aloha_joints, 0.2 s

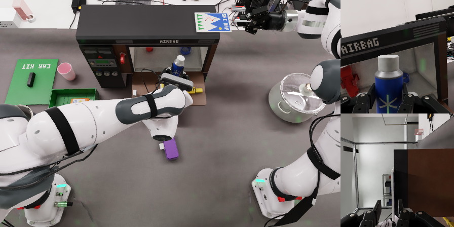R joints 7 30 -21 -96 91 75 -34, 649 -349 401, -1 100 0, 0 0 -100, 32. L joints -92 27 32 -109 103 133 -128, 475 -69 302, 96 -20 -18, -23 -95 -19, 45. Camera -57 0 1049, 39 -4 -92, -3 -100 3
[-1.606, 0.472, 0.558, -1.911, 1.794, 2.327, -2.231, 0.51, 0.117, 0.516, -0.366, -1.667, 1.593, 1.310, -0.596, 0.37]

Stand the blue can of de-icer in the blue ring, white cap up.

[-1.575, 0.649, 0.519, -1.735, 1.708, 2.282, -2.302, 0.30, 0.117, 0.516, -0.366, -1.667, 1.593, 1.310, -0.596, 0.36]
